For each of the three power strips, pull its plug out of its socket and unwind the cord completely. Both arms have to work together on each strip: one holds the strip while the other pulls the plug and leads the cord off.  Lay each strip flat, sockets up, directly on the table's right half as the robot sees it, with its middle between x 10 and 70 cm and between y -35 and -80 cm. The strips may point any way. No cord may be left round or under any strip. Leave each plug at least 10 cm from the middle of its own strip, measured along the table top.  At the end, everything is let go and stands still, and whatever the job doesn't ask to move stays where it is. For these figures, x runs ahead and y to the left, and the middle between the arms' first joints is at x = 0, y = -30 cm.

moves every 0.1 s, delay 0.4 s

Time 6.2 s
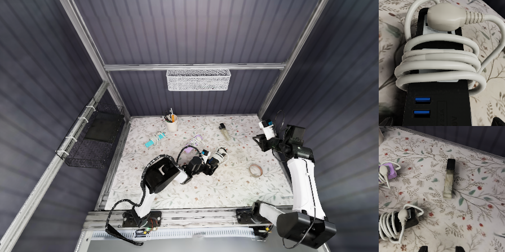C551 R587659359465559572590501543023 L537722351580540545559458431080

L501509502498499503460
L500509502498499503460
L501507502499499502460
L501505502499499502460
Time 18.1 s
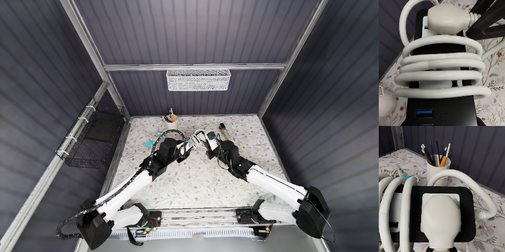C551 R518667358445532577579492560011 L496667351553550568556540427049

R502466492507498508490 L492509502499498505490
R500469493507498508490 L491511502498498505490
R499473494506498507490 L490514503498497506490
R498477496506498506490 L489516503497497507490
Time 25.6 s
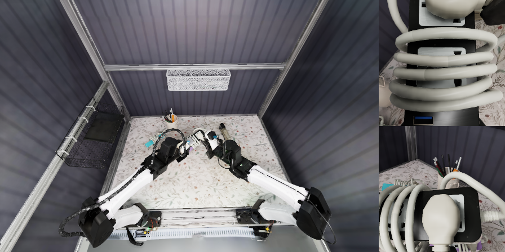C551 R515663357435525572573495568011 L494671353548553570560539430049

R508519512485503503490 L508488494505508500490
R508521513485503503490 L509487493506508500490
R509521513484503503490 L510486493506509500490
R509522513485504503490 L510485493506509499490
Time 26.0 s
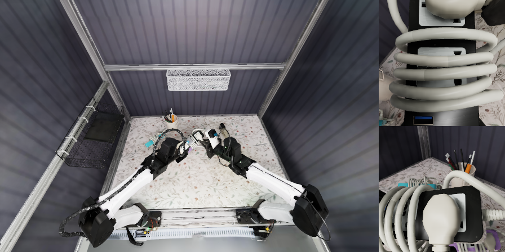C551 R513665357429527565568507573011 L492672353545555570561538430049

R510520512487505502490 L512484493506509499490
R511519512488506500490 L513483493507510499490
R512518512489507500490 L513483493507510498490
R512518512490507499490 L513482493507510498490
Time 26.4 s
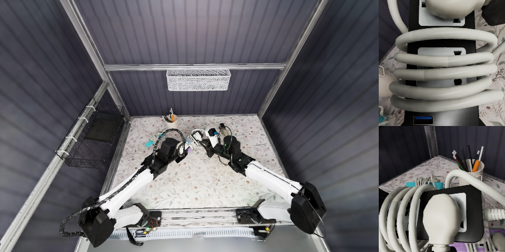C551 R512666358425528560565514575011 L491674354544556570561538431049

R512518512490507499490 L513482493507510498490
R512517512491507499490 L513482493507510498490
R512516512491507498490 L514481493507510498490
R512516512492508498490 L514481493507510498490
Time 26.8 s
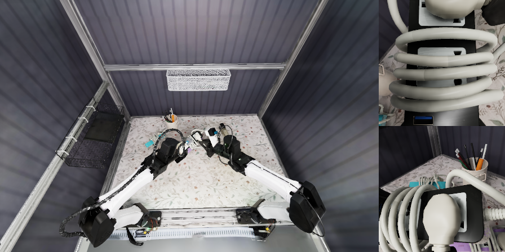C551 R512667358424528558564517575011 L491674354543557570561538431049

R512516512492508498490 L514481493507510498490
R513516512492508498490 L514480493507510498490
R513516512492508498490 L514480493507510498490
R513516512492508498490 L514480493507510498490
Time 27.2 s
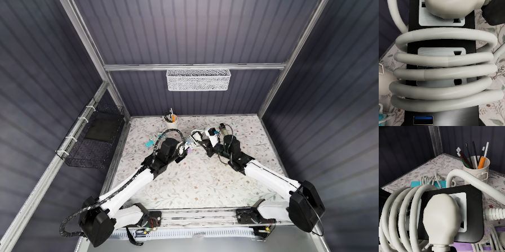C551 R512667358423529557563518576011 L491674354543557570561538431049

R513516512492508498490 L514480493507510498490
R513516512492508498490 L514480493507510498490
R513515512492508498490 L514480493507510498490
R500500500500500500490 L514480493507510498490
L514480493507510498490
L514480493507510498490
L514481493507510498490
L513481493507510498490
R501502500 L511483495506509498490
R501504500 L511485494505508498490
R502505501497501499490 L512488494504508497490
R503506501497501499490 L512489494503508497490
R503506501497502498490 L512490494503508497490
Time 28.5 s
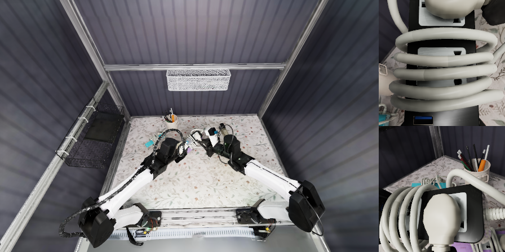C551 R511666358422527557562518576011 L490673354542556571561540432049

R503507501497502498490 L512490494503508497490
R503507501497502498490 L512490494502507497490
R503508501497502498490 L512491494502507497490
R503508501497502498490 L512491494502507497490
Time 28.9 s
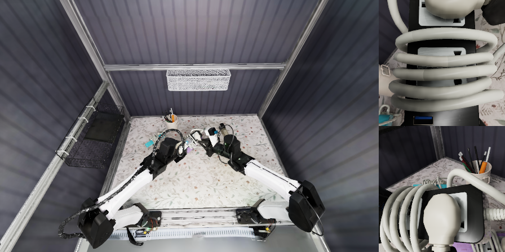C551 R511666358422526557562517577011 L490673354542555572560542432049

R503508501497502498490 L512491494502507497490
R503508501497502498490 L512491494502507497490
R503508501497502498490 L510493495501505498507
R503508502497502498490 L507495496501504498500
R503508502497502498490 L505497497501503499500
R503508501497502498490 L503499499500501499500
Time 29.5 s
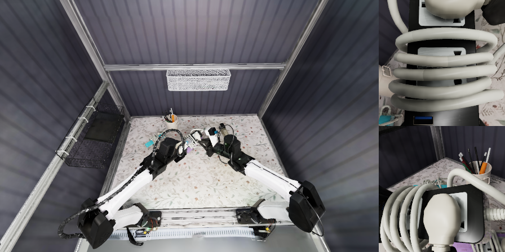C551 R511665358422526557562517577011 L490672354543555572560542432049

R503508501497502498490 L501500500500500499500
R503508501497502498490 L501501500
R503508501497502498490 L501500500502501497500
R502507501497502498490 L501500501504503495500
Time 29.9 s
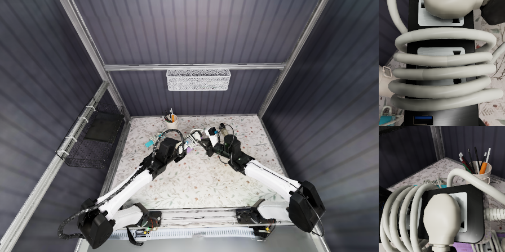C551 R511665358422526557562517577011 L490672354543555572559543432049

R502507501497502499490 L502499501508505490500
R502504502 L503496501512508487500
R502502503 L504493502514510484500
R502500503 L504490503516510483500
R502499504 L505488503516510483500
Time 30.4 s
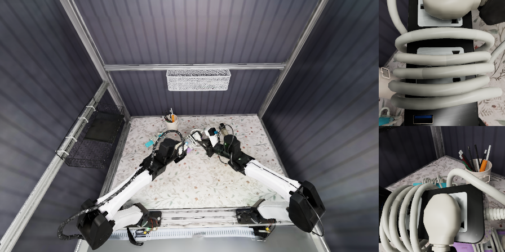C551 R511667357422528556562518577011 L490673353545553571559542431049

R502499504 L505487503516510483500
R502498504 L505486503513507487500
R503498505 L505485502510505490500
R503498505 L505485502507503493500
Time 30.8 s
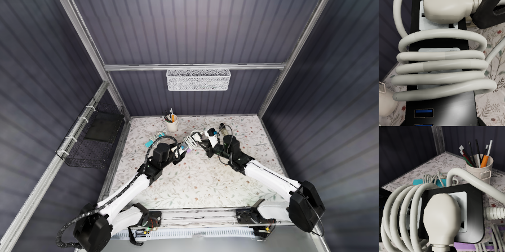C551 R511668357422530556562518576011 L490674352557540572558542430050

R502498505 L505485502506503494500
R502498504 L505486502505502494500
R502498504 L505487502504502494500
R502499503 L504488501504502494500
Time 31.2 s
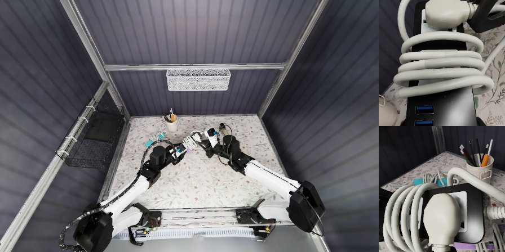C551 R511668357422530556562518576011 L490675353564530571558543430049

R501499502 L504489501503501494500
L504491501502501495500
L503493501501500496500
L502494502500500496500
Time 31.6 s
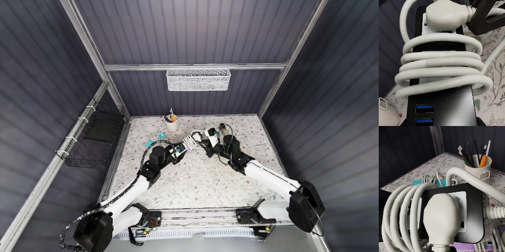C551 R511668357423529557563519576011 L490673353564528571558544431049

R498500499 L501495502500500497500
R498501498 L501497501
R497501497 L501498501
R497501497
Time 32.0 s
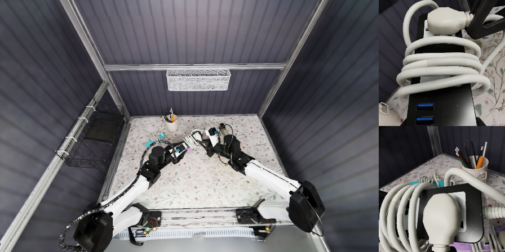C551 R512667358424529558564518575011 L490672353566524571558545431049

R497501497
R497501497
R497501497
R497501497 L500499501500499500490
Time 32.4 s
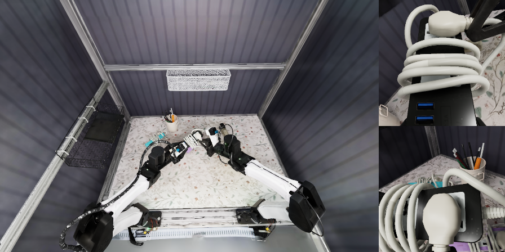C551 R513667359425529559565518574011 L491671353567523571558543431049

R497501497
R497501497
R497501497 L499498501
R497501496 L499499501
R497501496 L499499501
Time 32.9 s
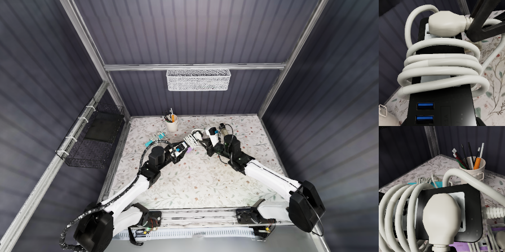C551 R513667359425529559565518574011 L491671353567523571558543431049

R497501497 L499499501
R497501497 L499499501
R497501497
R498501496 L499499501
R498501496
R498501496
R498501497
R498501497
R498501497
R499501497
R499501498
R499501498
R499501498
R499501498
R499501498
R499501498
R499501498
R499501498
R499501498500499499528
R499501498500499499528
R499501499500499499521
L501494501
L501493501503500498490
L501492501503501498490
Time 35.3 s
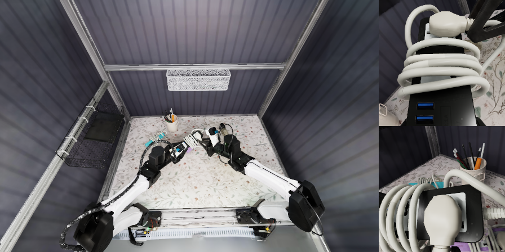C551 R512667359424528558564518574026 L491672353566524571558542431049

R506499497499501499500 L501493501503500498490
R510496494498502498500 L501493501
R513493491497504495500 L500494501
R516490490496505492500 L500497501
R511487494494508482500
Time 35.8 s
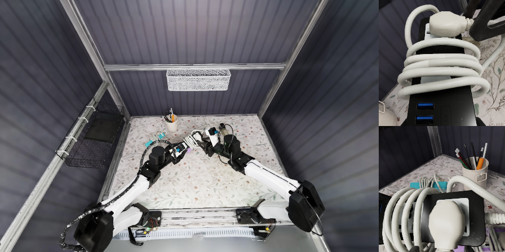C551 R512667358423528558563519575037 L491673353566525571558542430049

R506485499492511474500
R500488501490512465500
R501502503486514458500 L499502499
R507520504483516455500 L499502499
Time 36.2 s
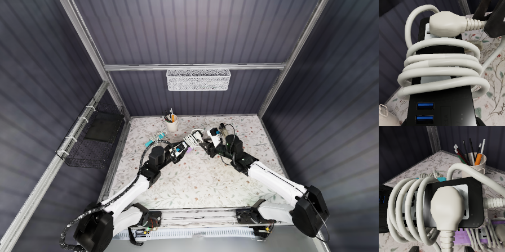C551 R515665356426533558566518573037 L491671353566523571559543431049

R513526501483516455500 L499502499
R519525497485515459500 L500502499
R520518496487513463500 L499502499
R522517494490510473500 L499502499
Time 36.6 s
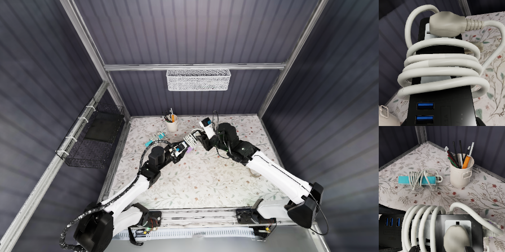C551 R509651358440550563574503568037 L491671353566522571559543432049

R522517493493508481500 L500502499
R522518492494506487500 L500502499
R514512495496505492500 L500502499
R509508497498504495500
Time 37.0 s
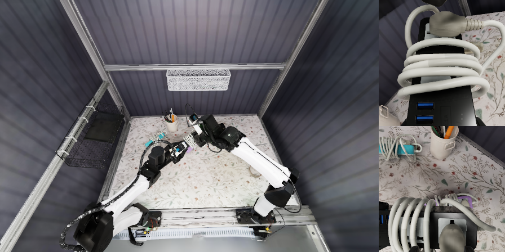C551 R507652360467572561578485561037 L491671353566522571559543432049

R506506498498503496500 L500502499
R504505499499502497500 L500502499
R502504500
R500502501
